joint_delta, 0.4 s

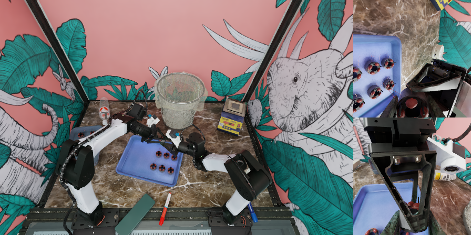R joints 35 95 37 47 -30 -9, 320 8 165, 43 89 -17, 90 -43 6, 34. L joints -29 104 83 -44 47 -30, 322 19 172, -5 -78 -62, -9 -61 78, 35. Camera -125 -23 900, 63 -4 -77, -1 -100 4

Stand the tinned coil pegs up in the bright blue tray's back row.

R500500500500500500491 L500500500500500500487
